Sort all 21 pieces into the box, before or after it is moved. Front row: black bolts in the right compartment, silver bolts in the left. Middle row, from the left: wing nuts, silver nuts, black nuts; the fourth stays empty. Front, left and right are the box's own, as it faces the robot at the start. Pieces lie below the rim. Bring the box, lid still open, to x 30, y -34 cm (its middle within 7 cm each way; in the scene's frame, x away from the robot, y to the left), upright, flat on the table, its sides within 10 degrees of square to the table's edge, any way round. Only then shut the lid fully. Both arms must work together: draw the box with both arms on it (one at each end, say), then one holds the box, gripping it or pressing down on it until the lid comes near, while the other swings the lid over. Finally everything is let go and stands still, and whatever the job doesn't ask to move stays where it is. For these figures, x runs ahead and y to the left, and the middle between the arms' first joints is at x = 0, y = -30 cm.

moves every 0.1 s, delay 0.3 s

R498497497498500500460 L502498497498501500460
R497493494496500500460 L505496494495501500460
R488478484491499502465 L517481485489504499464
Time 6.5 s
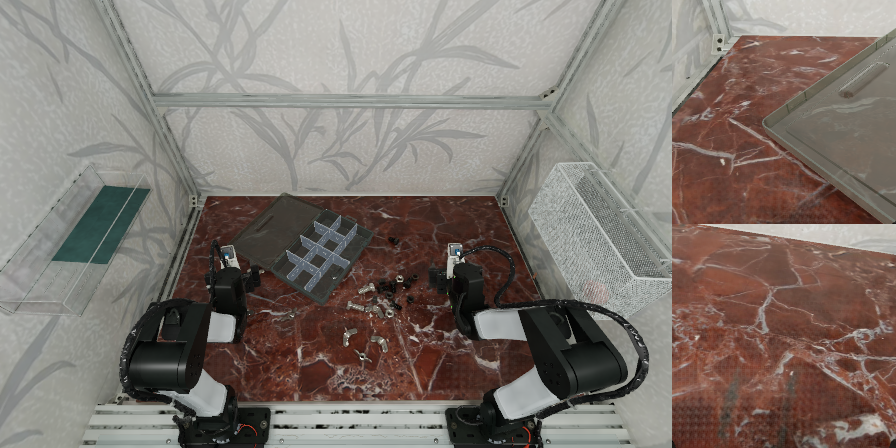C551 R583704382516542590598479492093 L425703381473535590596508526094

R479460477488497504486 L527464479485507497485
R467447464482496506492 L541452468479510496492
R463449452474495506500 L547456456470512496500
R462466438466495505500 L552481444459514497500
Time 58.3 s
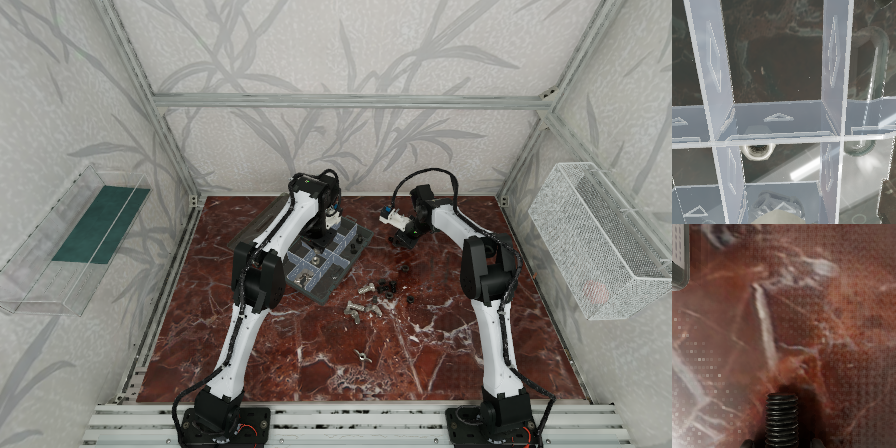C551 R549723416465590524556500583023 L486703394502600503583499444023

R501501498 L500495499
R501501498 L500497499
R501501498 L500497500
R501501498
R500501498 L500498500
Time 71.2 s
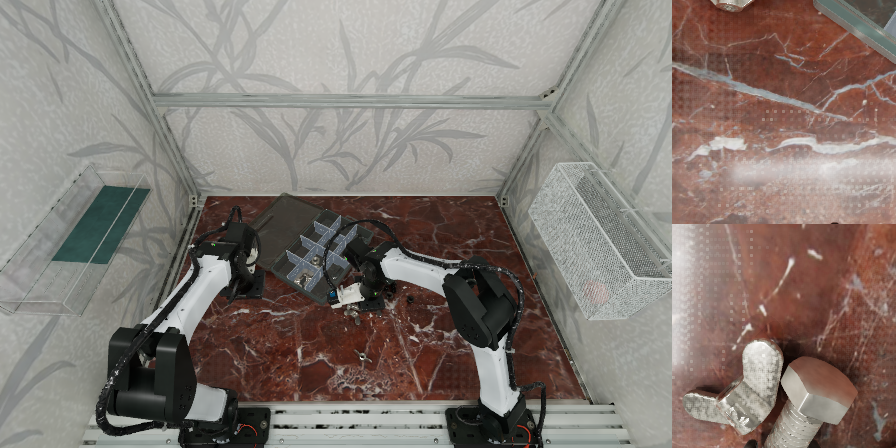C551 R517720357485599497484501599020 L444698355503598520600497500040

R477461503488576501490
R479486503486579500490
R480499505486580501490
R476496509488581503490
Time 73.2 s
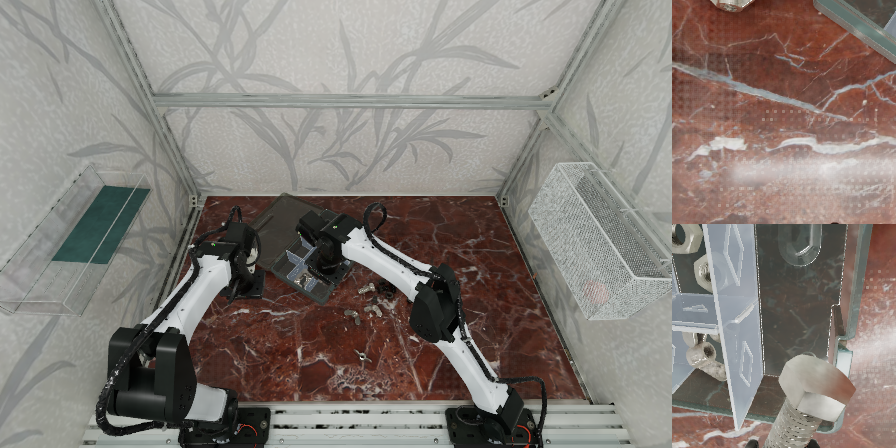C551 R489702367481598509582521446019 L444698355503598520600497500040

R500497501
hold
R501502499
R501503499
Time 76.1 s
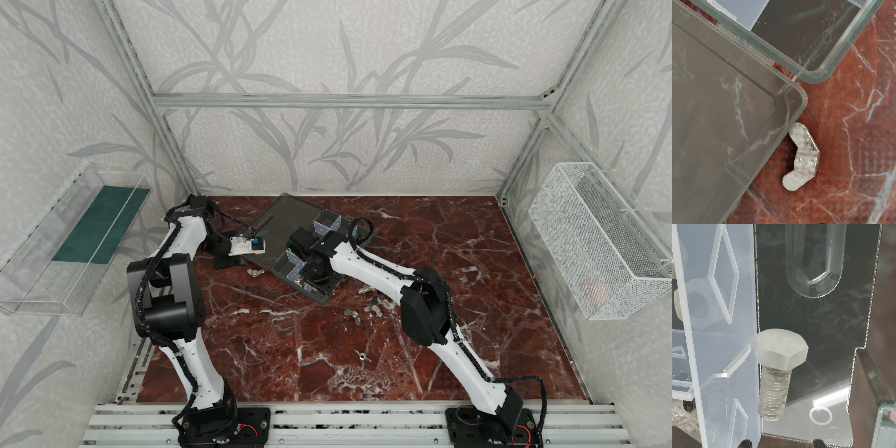C551 R486713370489598519583520448025 L433703385536590523506522403030

R560467500502435486532 L509511495497502494500
R558485502502431486532 L509511495497502494500
R553495501501425486518 L508510495497502495500
R551496500500422487500 L506507496498501496500
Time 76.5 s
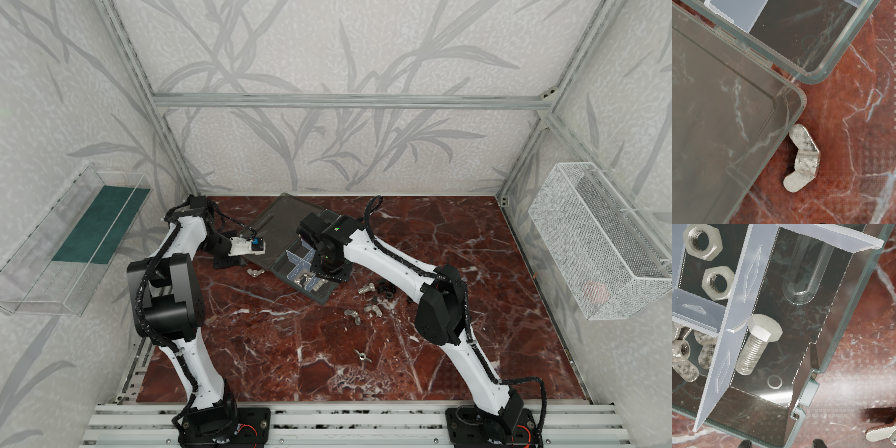C551 R497699369491598518598512484032 L434703385537590523504523403030

R550491499499421490500 L503504498
R552488498498422492500
R552489496497423493500
R552491494495423494500
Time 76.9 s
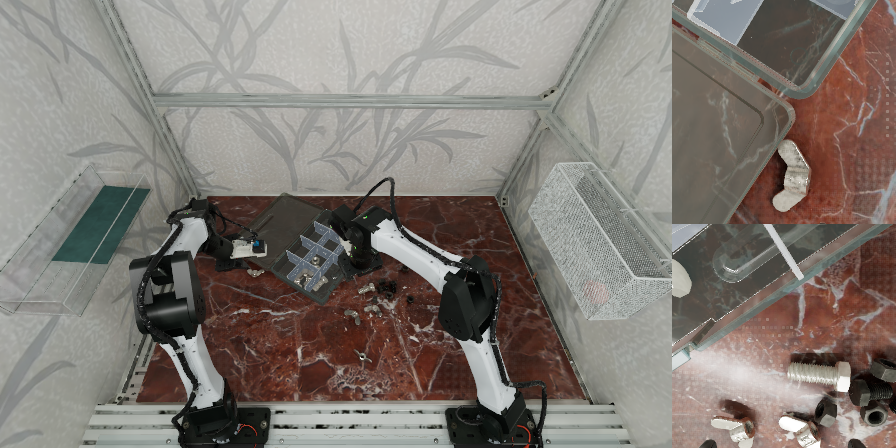C551 R516700371498599511588497548056 L435706384541589520504520402030

R547505497496426495500
R543517500497429496500
R531525497495446498500
R518526496495462500500
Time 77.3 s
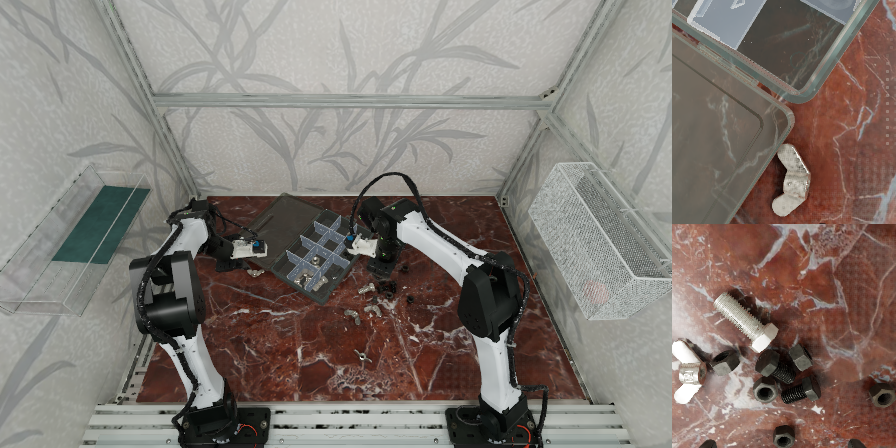C551 R533699374500600507537493593056 L436706384542589520504520402030

R505514496497477502500
R500509494497486503500
R499505493497492503500
R499504492496495502500
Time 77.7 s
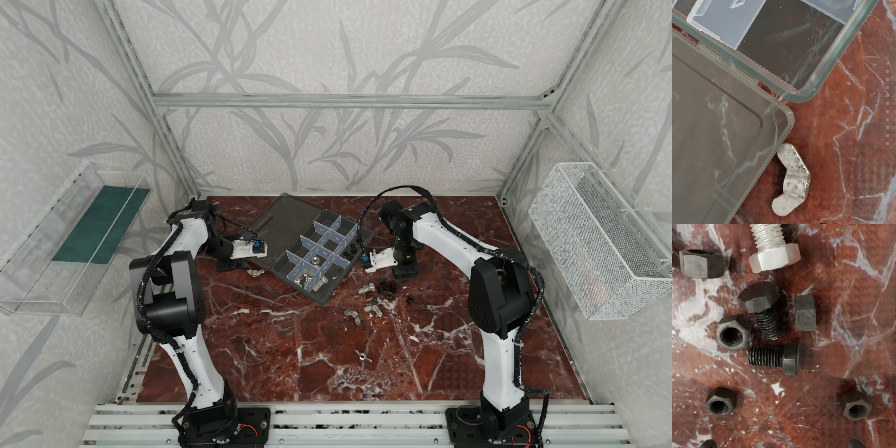C551 R544707375502600503490497599056 L436706384542589520504520402030

R500504490496497502500
R501503490495498502500
R501503491496499501500
R500500494
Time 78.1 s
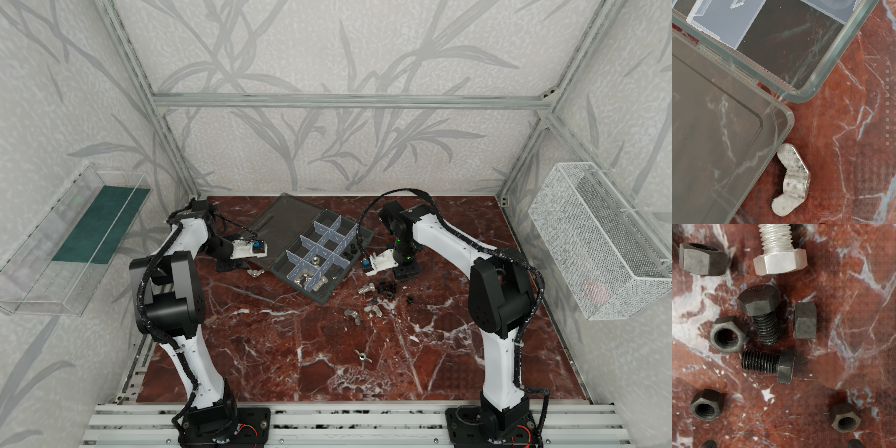C551 R544708375501600504482496598056 L436706384542589520504520402030

R501499494
R502499496
R502498497
R501497499
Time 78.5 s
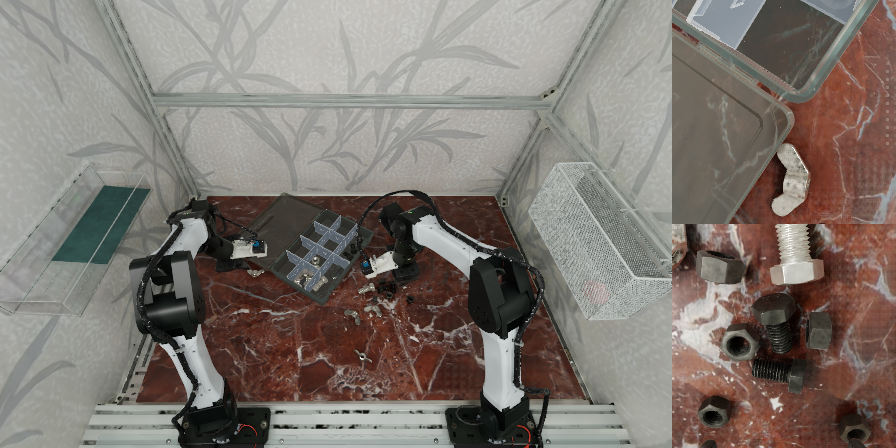C551 R543709374500600501480498598056 L436706384542589520504520402030

R501497500
R500497500
R500497501
R500497501
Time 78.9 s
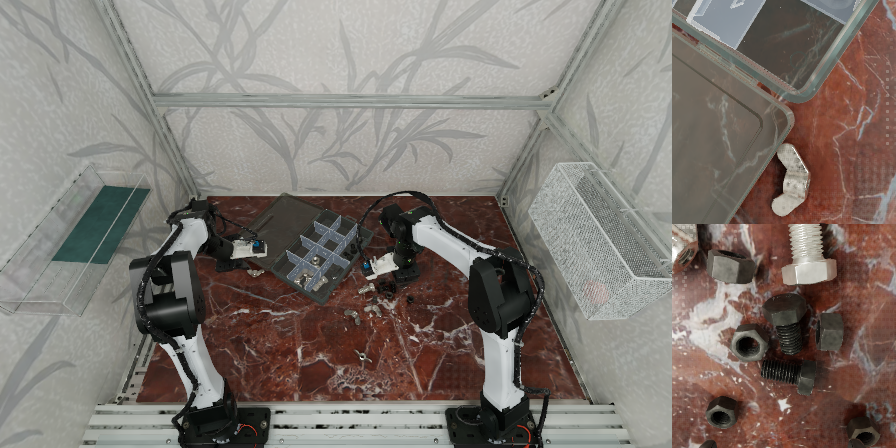C551 R543709373500600500480500598056 L436706384542589520504520402030

R500497501
R500497501
R500498501
hold
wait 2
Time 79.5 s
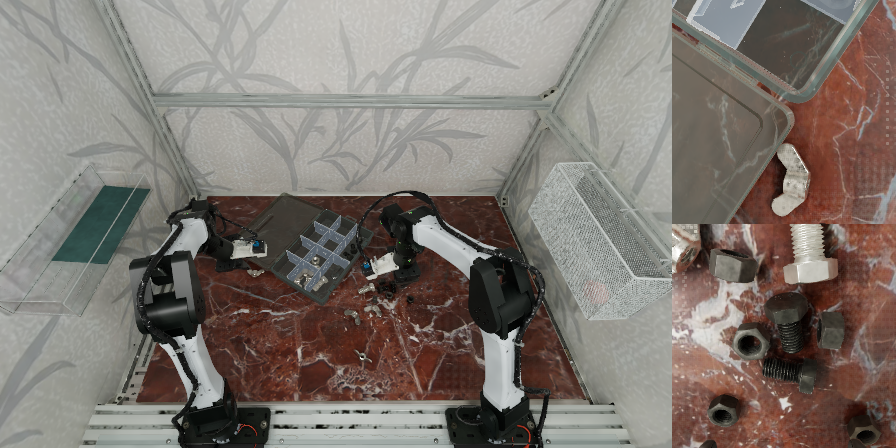C551 R543709373500600500480500598056 L436706384542589520504520402030

hold
R499508502500499500500 L500508500500502503495
R498516502501498500500 L499516501501505505495
R497526502501497500500 L499525502501510510500
R497533502501496500500 L500531503502514514500
R497531505501497501500 L501528504502513512500
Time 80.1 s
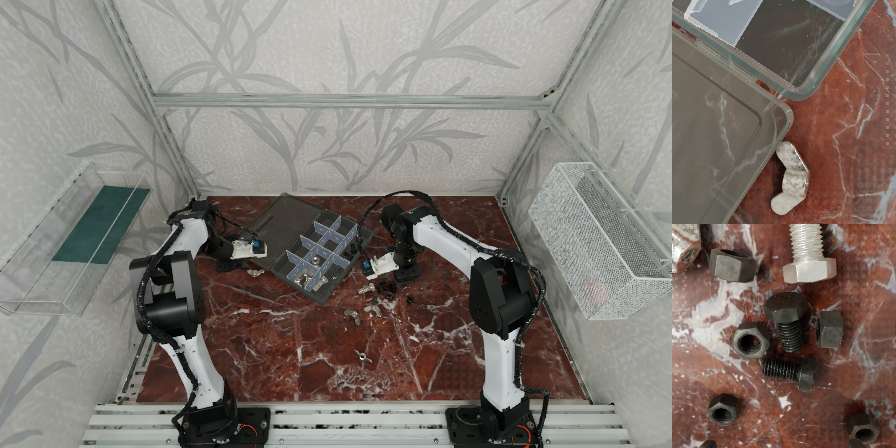C551 R543709373500600500480500598056 L435707384541589520503520402027

R496530506501497501500 L502523504502511509500
R496528506 L501516504503507505500
R497529504 L500513504503504503500
R498529502 L502511503502503502500
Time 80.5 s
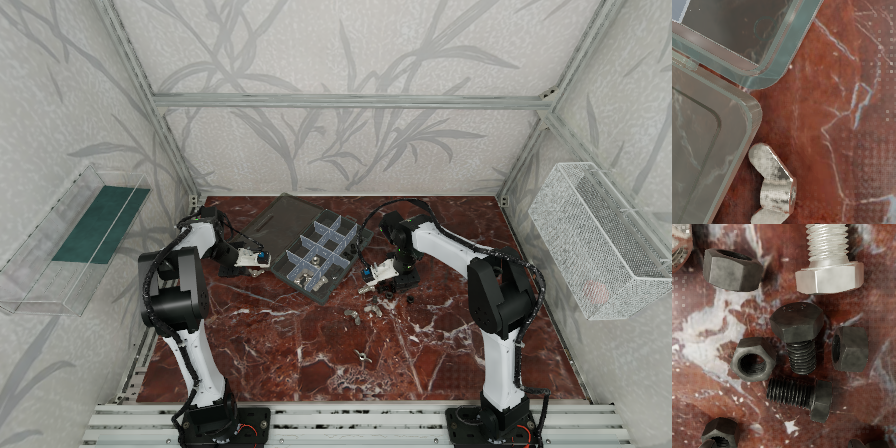C551 R544715372500600501479499598056 L435716384534593515492519402026

R499527502 L502510504502503501500
R498523501 L503507503
R499520501498498499500 L503505501
R499518500497498499500 L503502501
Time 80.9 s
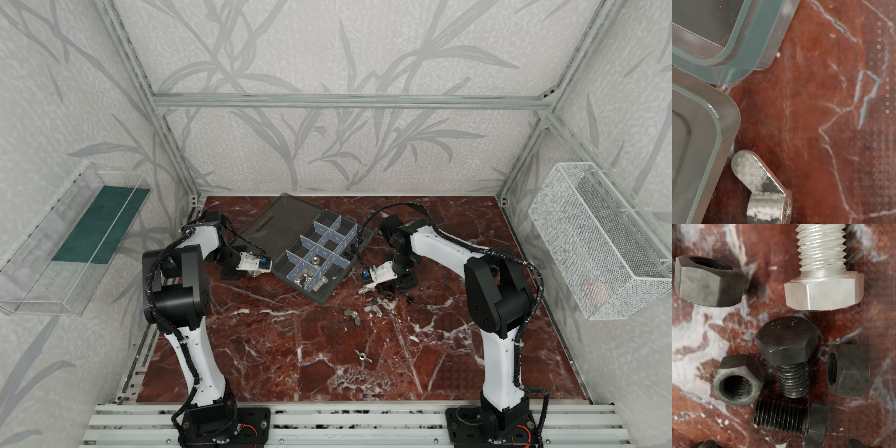C551 R543719373499600502479497598056 L434720384532594515489520403026

R500517499497499498500 L503500501
R500517499497498498488 L503500500
R500515499497499499488 L503500500
R500511499498499499472 L503500500
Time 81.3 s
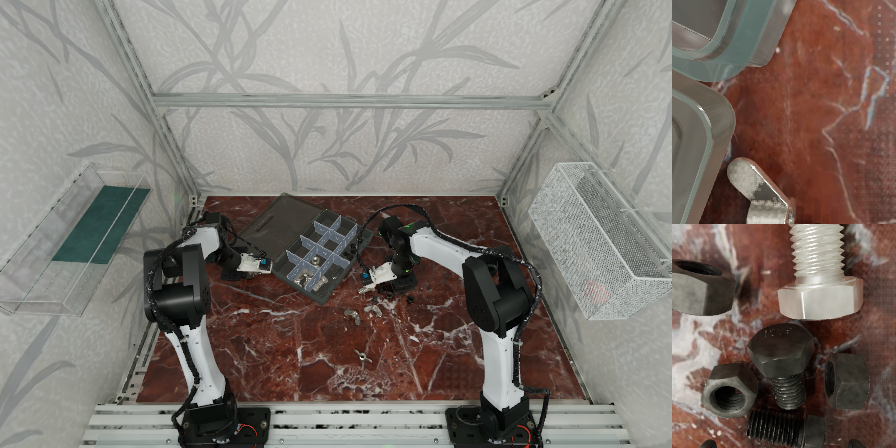C551 R543720373499600503478497598056 L434722384531594516489520403026

R500504499499499499478 L503499500
R498483502501501501488 L502499500
R496466506503503502490 L501498500
R484442524506515506490 L500497499499500500474
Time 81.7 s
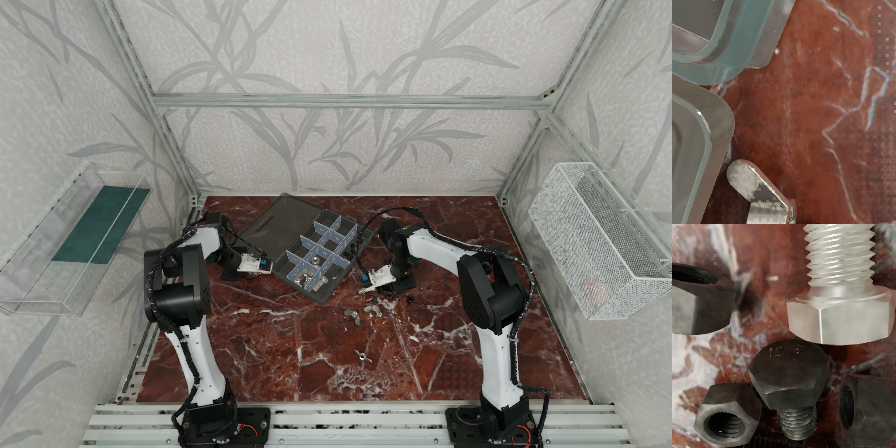C551 R543724373500600500478500598035 L434722384531594516487521403026

R473422543511526511490 L500497499499499500474
R456422568517540520490 L500498498498499501481
R448440578517549527490 L500498499499499500481
R447475577511551531490 L500498499499499500481
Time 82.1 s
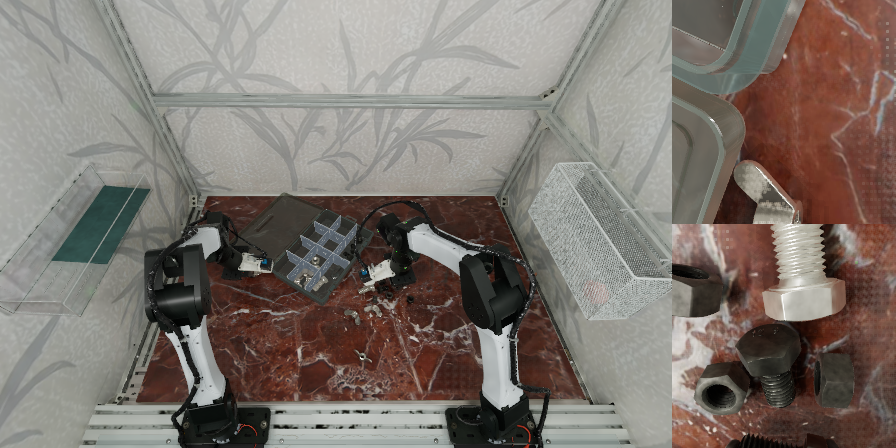C551 R541715377498600504483496598035 L435722385532593517486522403019

R447494576508550534490 L500498499
R459506556505538527490 L500498499
R469506539504527521490 L500498499
R479495522504516515490 L500498499
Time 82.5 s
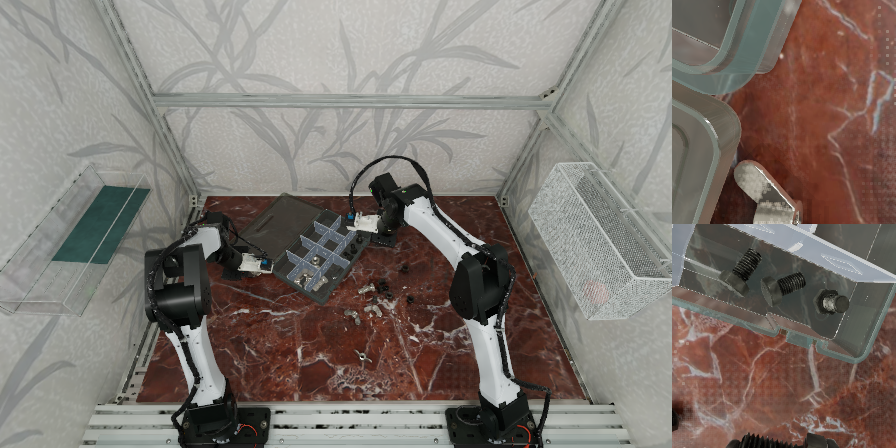C551 R527699402482595527528478594035 L435722385531594516486522403019

R483484516505509511490 L500498500
R485480514507505509490
R486480512507503508490 L499498501
R487483511506502507490 L499498502
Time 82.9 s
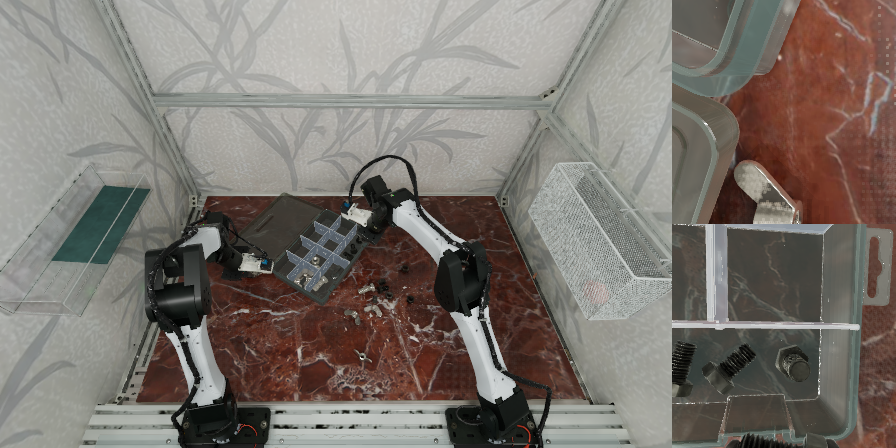C551 R522707410478593531554485583035 L435722385531594516486521403019

R488483509505502506490 L499498503
R489484508505501505490 L499498503
R491487506504500504490 L499498503
R494492503503500502490 L499498503
